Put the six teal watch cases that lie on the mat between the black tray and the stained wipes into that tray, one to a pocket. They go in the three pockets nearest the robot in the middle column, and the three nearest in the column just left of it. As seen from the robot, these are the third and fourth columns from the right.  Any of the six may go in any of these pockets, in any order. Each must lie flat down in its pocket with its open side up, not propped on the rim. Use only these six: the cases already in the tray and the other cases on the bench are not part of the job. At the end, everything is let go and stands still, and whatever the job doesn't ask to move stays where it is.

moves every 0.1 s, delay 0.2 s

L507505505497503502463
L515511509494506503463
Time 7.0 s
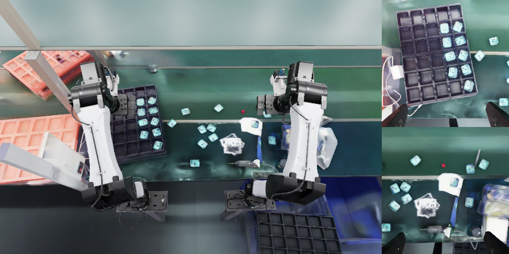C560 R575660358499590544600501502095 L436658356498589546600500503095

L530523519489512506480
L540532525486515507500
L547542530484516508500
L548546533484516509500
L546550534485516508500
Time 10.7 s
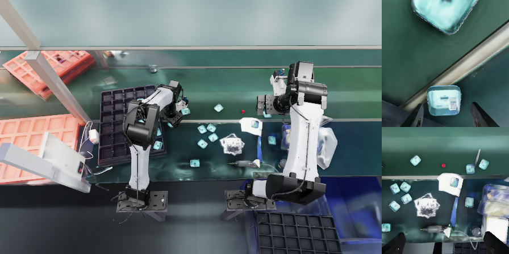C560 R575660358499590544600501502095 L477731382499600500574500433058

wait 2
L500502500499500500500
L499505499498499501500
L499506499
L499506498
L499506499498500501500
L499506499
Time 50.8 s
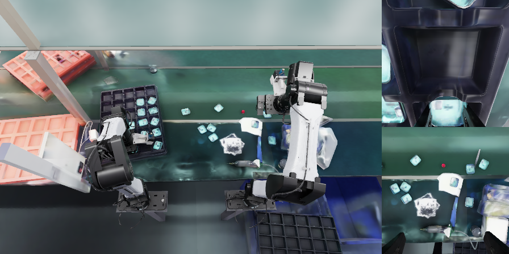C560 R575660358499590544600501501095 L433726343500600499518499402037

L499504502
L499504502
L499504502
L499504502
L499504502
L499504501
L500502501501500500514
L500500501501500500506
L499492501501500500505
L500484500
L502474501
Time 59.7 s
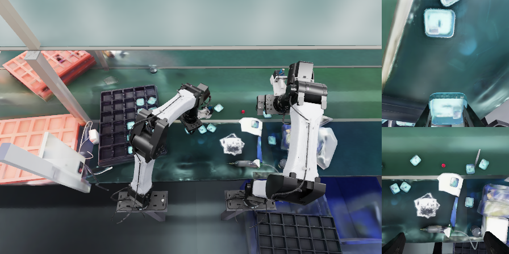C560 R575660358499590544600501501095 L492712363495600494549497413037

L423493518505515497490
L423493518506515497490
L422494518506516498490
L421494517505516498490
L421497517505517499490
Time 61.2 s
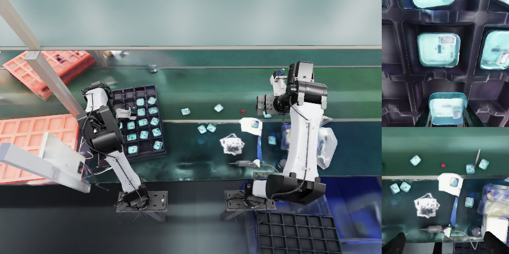C560 R575660358499590544600501501095 L411719371500600497520497402037

L497500507
L497501506
L497500506
L498500505
L498500504
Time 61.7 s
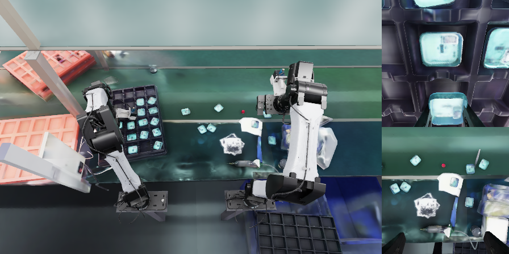C560 R575660358499590544600501501095 L411720372500600498519498402037

L499500502
hold
hold
hold
hold
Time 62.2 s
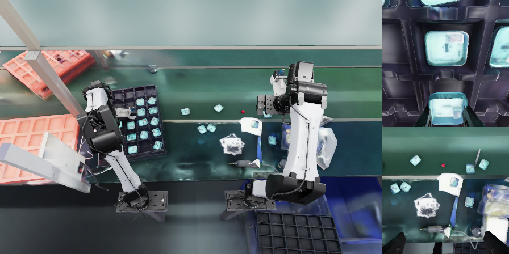C560 R575660358499590544600501501095 L411720373499600499518499402037

L500503501
L499506501
L500509501
L500510500
L500511499
L501513496
L502515494
L502516494
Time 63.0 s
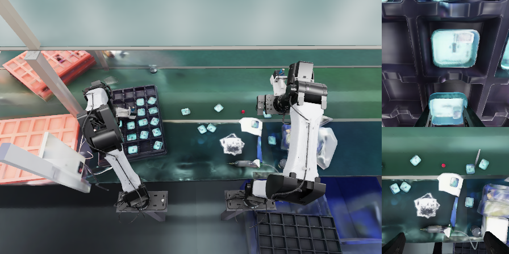C560 R575660358499590544600501501095 L410722375498600501518501402037

L502516495
L502516495
L502513496
L501509496
L501506497
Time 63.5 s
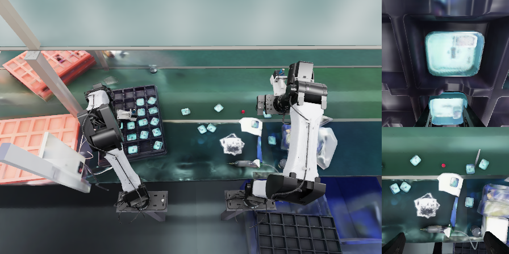C560 R575660358499590544600501501095 L410726374499600500518500402037

L501506497
L501506497
L501506497
L501504498
L501504498
L501504497
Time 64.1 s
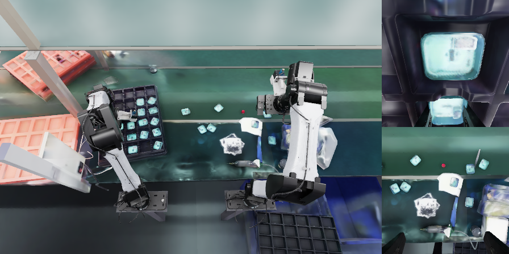C560 R575660358499590544600501501095 L410727374499600499518500402037

L501502496499500499514
L502500496499500499506
L502491496499500499505
L501483498
L503471499
L505460499
L524457498500504499500
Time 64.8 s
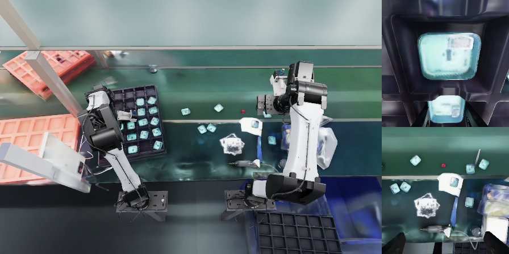C560 R575660358499590544600501501095 L410726374499600499518499402042

L542456496500507499500
L568462494500512499519
L583468493501514499519
L589478490500514498510
L588485488499512498500
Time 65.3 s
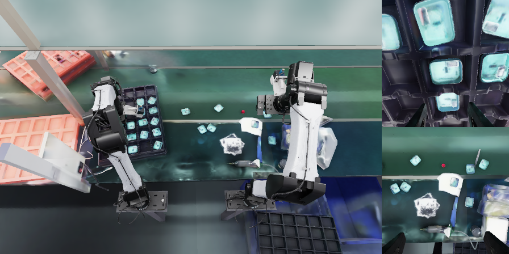C560 R575660358499590544600501501095 L427715377499600501504501400060

L585489489499511498500
L585490489499511498500
L585489489499511498500
L584489491500511497500
L584490495500511497500
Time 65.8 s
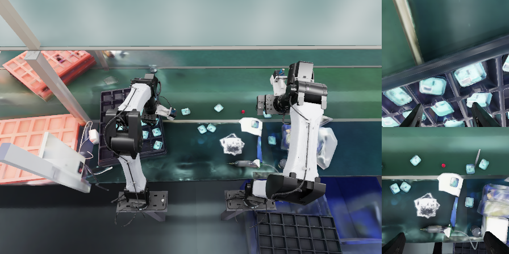C560 R575660358499590544600501501095 L464713376499600500479500402060

L584494495498511498500
L584501494497511499500
L584506492497512499500
L580516490497511499500
L577523491497511499500
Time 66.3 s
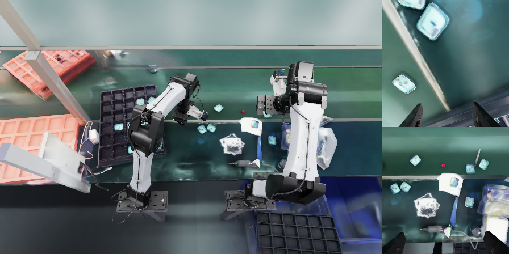C560 R575660358499590544600501501095 L500714378501600503458503409060

L563528492497509499500
L550529494497507499500
L529522495498503500500
L518514498
L509503500
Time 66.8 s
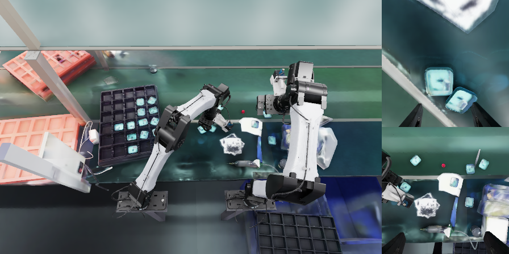C560 R575660358499590544600501501095 L526728376501600499444500417060

L506497501
L505495501
L504495500
L504495500
L503495500
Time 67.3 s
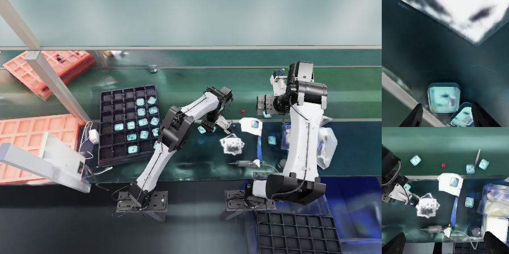C560 R575660358499590544600501501095 L527730376501600500444500417060

L502496499
L501498498
L500499497
L500499497
L499500497
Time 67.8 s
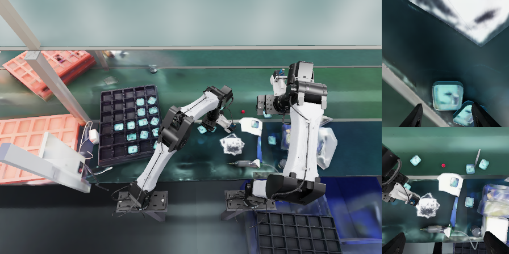C560 R575660358499590544600501501095 L528728377502600501445502416060

L500500498
hold
hold
hold
hold
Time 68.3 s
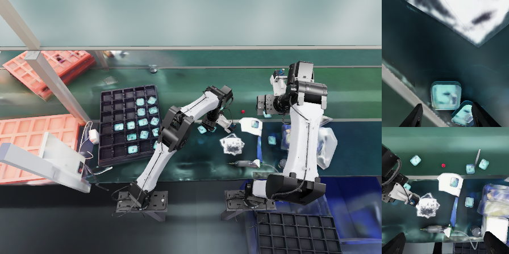C560 R575660358499590544600501501095 L527728376502600500445501416060

L501503500
L501506500
L501509500
L501512500
L500514500
L499516499
L499514499
L500510500
L500507500
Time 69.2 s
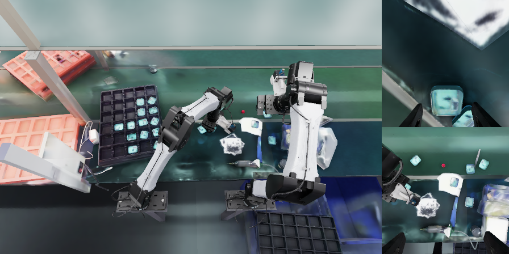C560 R575660358499590544600501501095 L528731376502600500445501416060

L499506500
L500505500
L499506500
L499505499
L499504499
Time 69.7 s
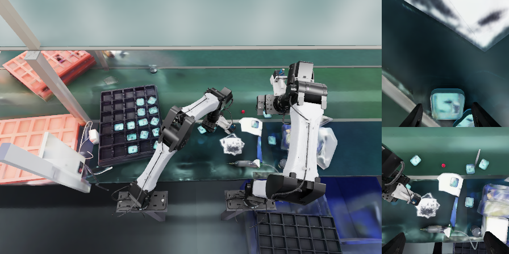C560 R575660358499590544600501501095 L528732377503600500445501416060

L499502500
hold
hold
hold
hold
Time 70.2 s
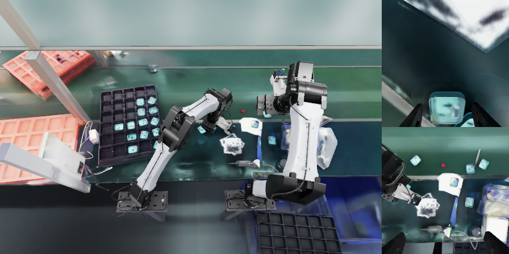C560 R575660358499590544600501501095 L528733376502600500445501416060

L500500500499500500460
L500500500499500500460
L500500500499500500460
L499499500500500500464
L500499500500500500464
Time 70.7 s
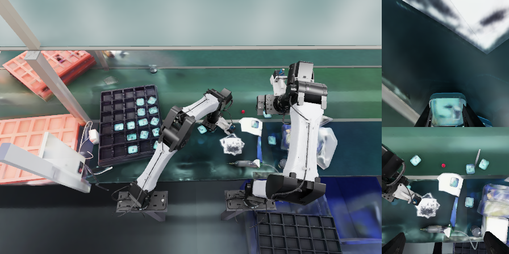C560 R575660358499590544600501501095 L528733376502600500445501416037

L500499500500499500464
L500486500
L499473500
L500458500
L500448500
L493449497
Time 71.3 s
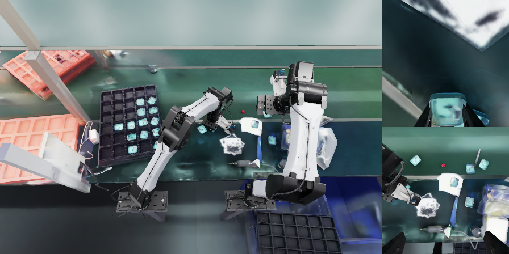C560 R575660358499590544600501501095 L528728377502600500445501416037

L486454495499498501490
L463466489498494502490
L447467490499490500490
L428470491501486499490
L425471498506483496490
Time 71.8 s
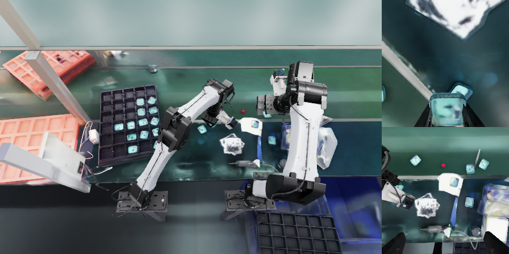C560 R575660358499590544600501501095 L521718373499600494448494415037

L425478500507483496490
L427484500508484496490
L428488501508485496490
L426489499507485497490
L426489499507486497490
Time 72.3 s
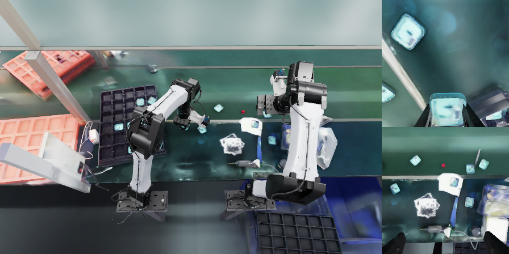C560 R575660358499590544600501501095 L487713367500600493471493405037

L425489497507487498490
L425490495507488499490
L424491494506488499490
L423494494506489500490
L422498493505489500490
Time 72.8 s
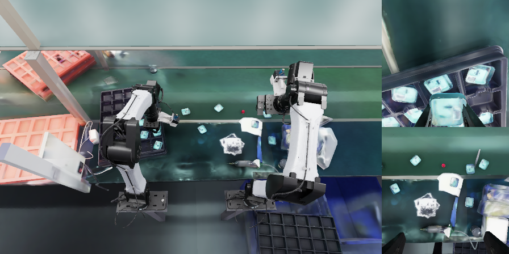C560 R575660358499590544600501501095 L454712363503600495496495400037

L425504492505490501490
L427508492505491501490
L440511494504494501490
L451515496503496501490
L472515499
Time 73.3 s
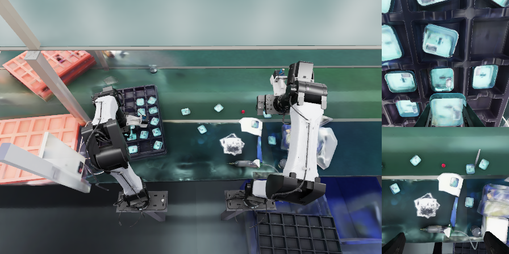C560 R575660358499590544600501501095 L422714358504600498518497402037

L486511501502502502490
L495505502503502502490
L497502501502502502490
L498501501
hold
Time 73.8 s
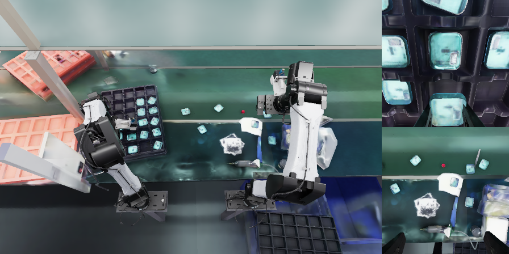C560 R575660358499590544600501501095 L415719357504600499520498402037

hold
hold
hold
hold
L499498499
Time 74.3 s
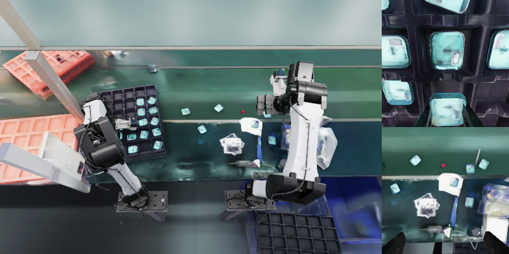C560 R575660358499590544600501501095 L415719357504600499519498402037

L499498499
L499498499
L498497499
L499497500
L499497501
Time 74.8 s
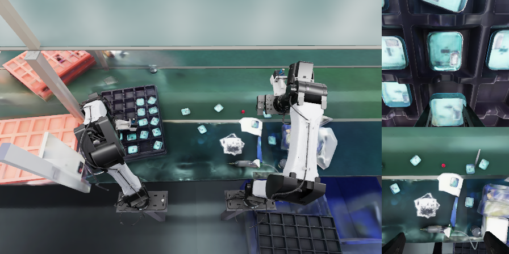C560 R575660358499590544600501501095 L415719357503600499518498402037

L500500501
L500504502
L500508501
L500510501
L500511501
L499512502
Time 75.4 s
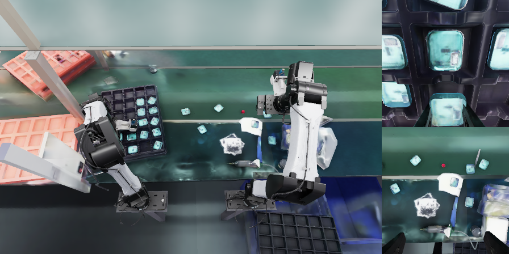C560 R575660358499590544600501501095 L415721357503600499518499402037

L499513502
L500515501
L500516501
L500518500
L500515500
